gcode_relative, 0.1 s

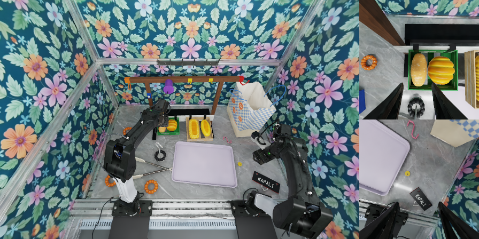R 213 -361 182, 26 -2 -97, 41 -90 13, 78. L 433 182 178, 53 3 -85, 4 -100 -1, 52. Camera -127 72 901, 63 -1 -78, 0 -100 1

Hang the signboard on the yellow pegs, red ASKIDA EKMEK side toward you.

T1 G91 G1 X-3.9 Y-3.2 Z-8.9 A-1.5 B2.6 C2.7 S78.3
T2 G91 G1 X0.0 Y0.0 Z0.0 A0.0 B0.0 C0.0 S53.3
